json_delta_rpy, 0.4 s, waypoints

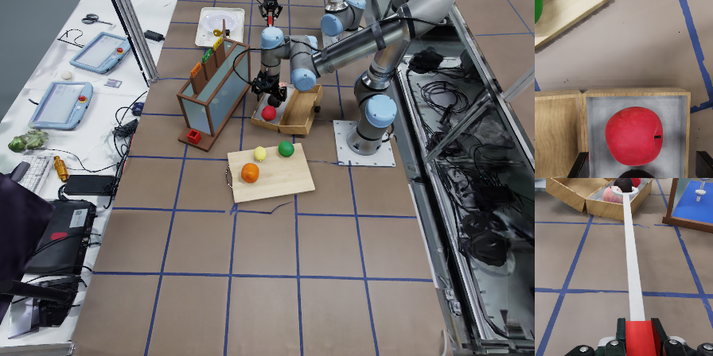R 432 -372 96, -3 84 -55, 100 4 2, 25. L 433 256 123, 0 1 -100, 95 -32 0, 86. Camera 457 1128 1017, -2 -49 -87, -100 -2 4

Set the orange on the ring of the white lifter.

{"right": {"position": {"x": 0.1, "y": 0.0, "z": 0.0}, "rotation": {"roll": 0.0, "pitch": 0.0, "yaw": 0.1}, "grip": 0.01}, "left": {"position": {"x": 34.2, "y": 161.4, "z": 28.5}, "rotation": {"roll": 0.0, "pitch": -0.2, "yaw": 6.2}}}
